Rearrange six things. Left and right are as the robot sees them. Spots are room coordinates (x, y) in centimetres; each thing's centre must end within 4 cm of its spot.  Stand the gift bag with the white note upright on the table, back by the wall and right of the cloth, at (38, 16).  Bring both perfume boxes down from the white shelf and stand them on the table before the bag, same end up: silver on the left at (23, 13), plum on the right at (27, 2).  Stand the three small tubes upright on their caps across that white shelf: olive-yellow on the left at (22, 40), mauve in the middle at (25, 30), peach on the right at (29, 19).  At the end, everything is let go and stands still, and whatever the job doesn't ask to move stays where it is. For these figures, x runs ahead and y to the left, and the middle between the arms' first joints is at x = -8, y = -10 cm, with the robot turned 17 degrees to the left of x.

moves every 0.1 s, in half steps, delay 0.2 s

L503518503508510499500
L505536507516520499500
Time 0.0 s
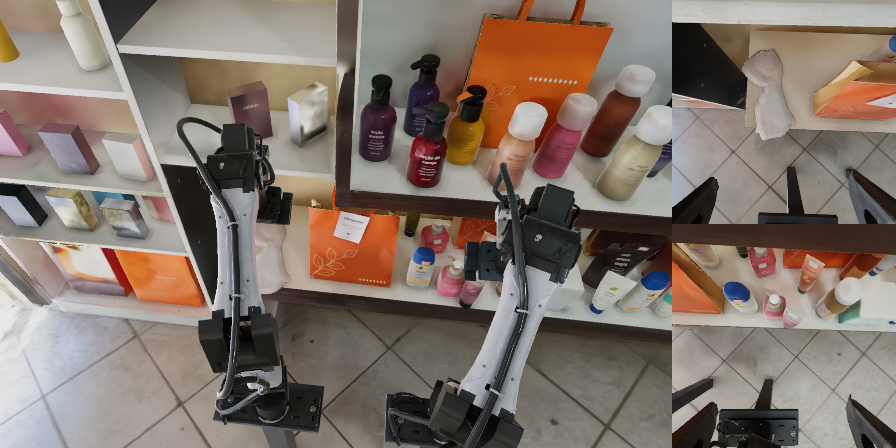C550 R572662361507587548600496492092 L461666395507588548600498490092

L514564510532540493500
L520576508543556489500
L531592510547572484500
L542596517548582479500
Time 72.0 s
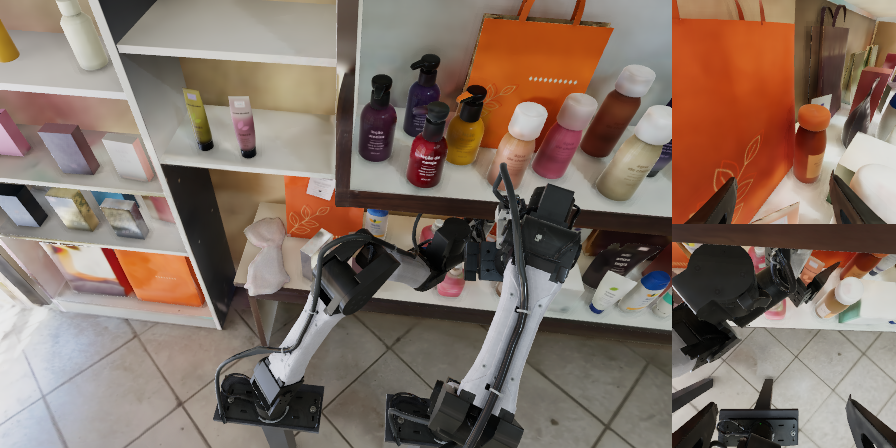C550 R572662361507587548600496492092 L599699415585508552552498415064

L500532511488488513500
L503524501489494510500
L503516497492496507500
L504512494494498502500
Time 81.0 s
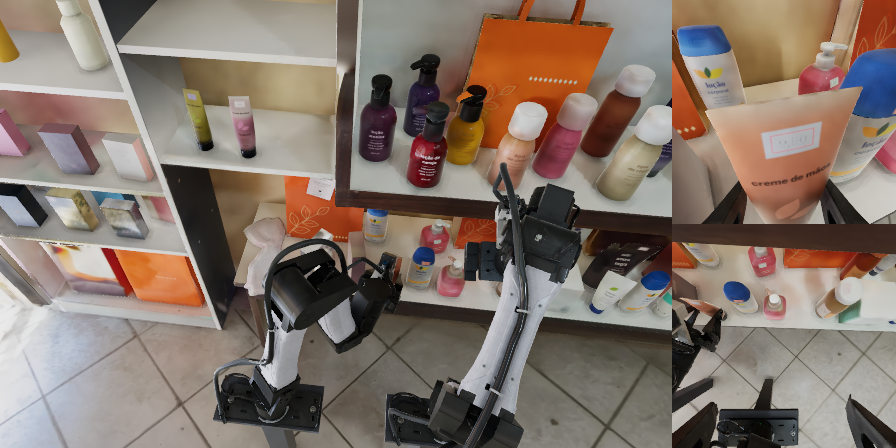C550 R572662361507587548600496492092 L533724401545527585589499454048

L503498503500500500494
L503498503500500500494
L501498504500500500494
L501498502502500499494
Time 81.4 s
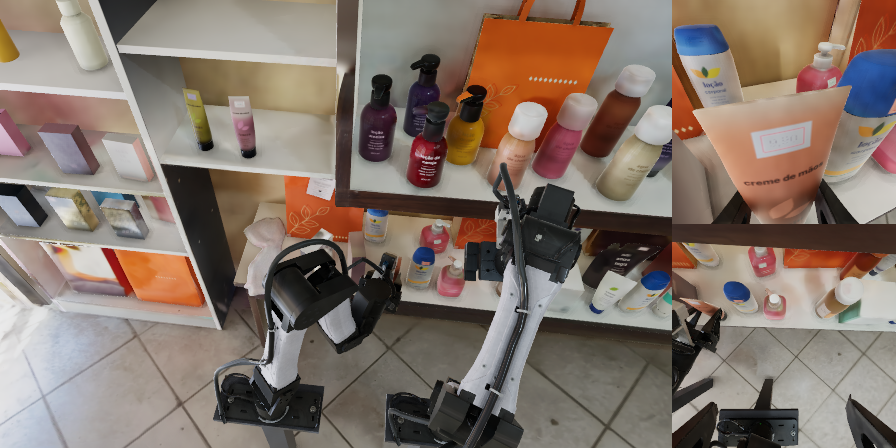C550 R572662361507587548600496492092 L533724401546527585588499453041

L501498502502500499495
L501498502500500500495
L501498502500500500507
hold
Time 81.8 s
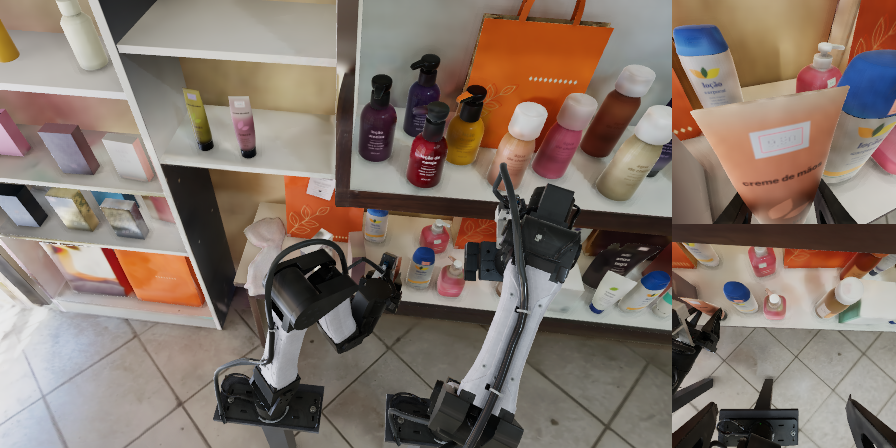C550 R572662361507587548600496492092 L534724401546527585588499453040

hold
hold
L500482500
L499466498
L490438478502498499500
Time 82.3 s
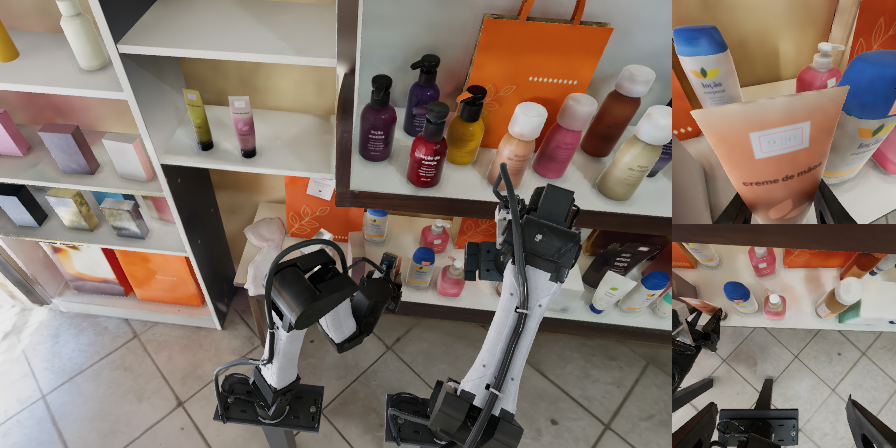C550 R572662361507587548600496492092 L534724401546527585588499453040

L482414462504496494500
L459380449509494490500
L430372446509488490500
L398372457509484490500
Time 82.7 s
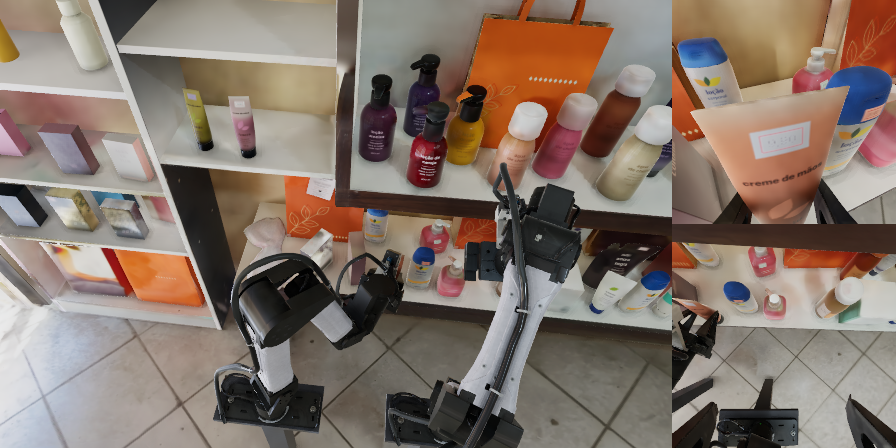C550 R572662361507587548600496492092 L533717397546531583587501452040

L382374471511484488500
L373376483509484490500
L372372492509486490500
L385356498511492490500
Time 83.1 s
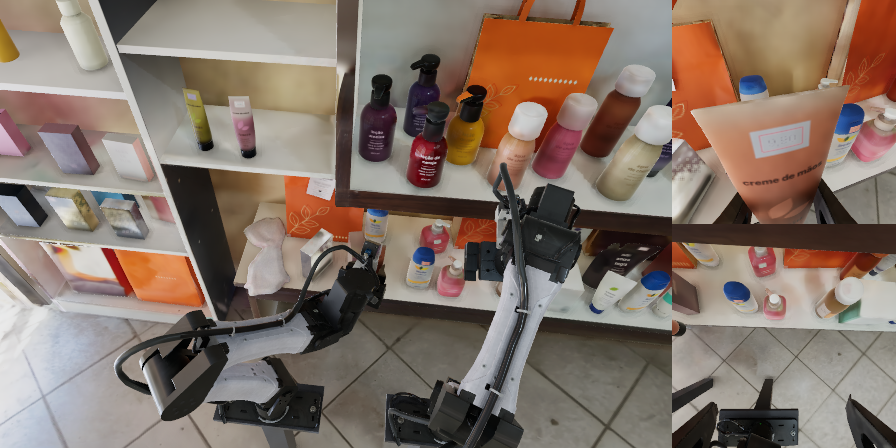C550 R572662361507587548600496492092 L520699389543529586589501455040

L392344500513496489500
L403346506511500494500
L416348514509506497500
L447348536508508499500
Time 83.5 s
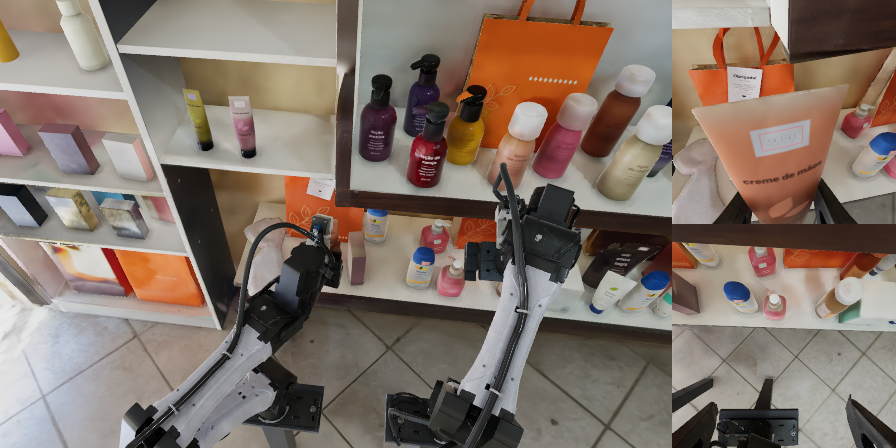C550 R572662361507587548600496492092 L492677389529527592595498470040

L475350555506512500500
L499356577504510501500
L503360588505504502500
L505380598507498502500
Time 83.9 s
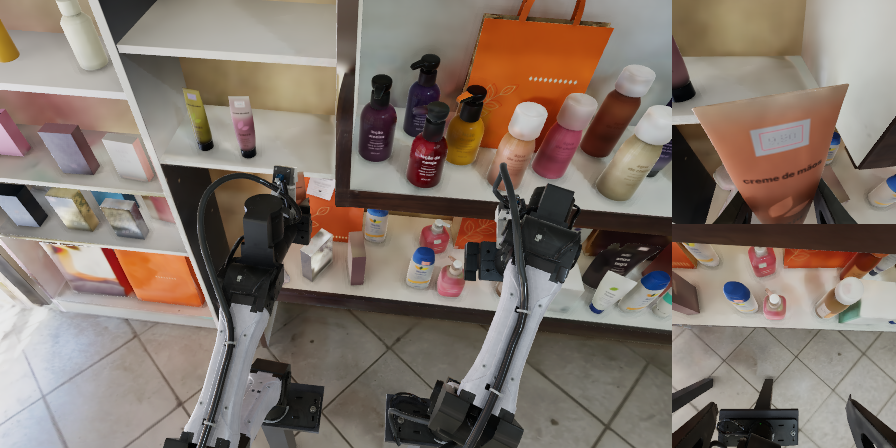C550 R572662361507587548600496492092 L479652397524525594597497476040

L497402607511492500500
L493452615507490502500
L491480620505488502500
L489506597501490502500
